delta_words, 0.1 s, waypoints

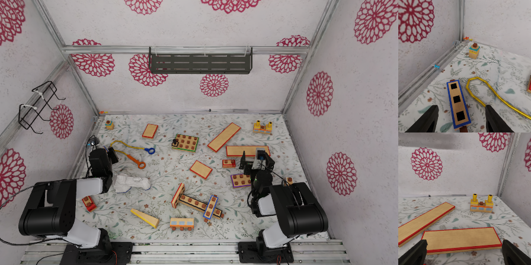R 238 753 488, 11 6 99, 99 -3 -10, 92. L -457 773 527, -41 35 84, 89 -2 45, 57. Camera 890, -1 77 63, 100 1 0

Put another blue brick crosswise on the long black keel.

L left 3 down 12 away 3 tipnear 7 ccw 4 tipright 5 close 1
